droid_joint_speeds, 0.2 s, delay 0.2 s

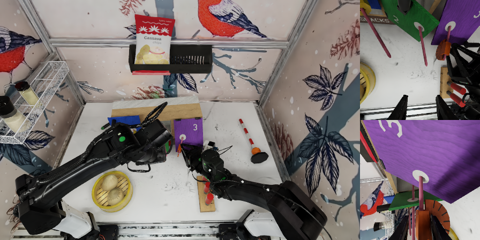R joints 40 75 23 38 1 92, 303 -62 172, 76 60 -24, -21 -12 -97, 28. L joints -57 87 95 -74 -13 -59, 220 40 265, 40 -18 -90, 6 -97 22, 35. Camera -116 -31 883, 63 -2 -77, -1 -100 2

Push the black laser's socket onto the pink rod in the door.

[0.01, -0.01, 0.00, -0.06, 0.04, 0.02, 0.69, 0.44, -0.30, -0.27, -0.08, 0.33, 0.27, 0.60]
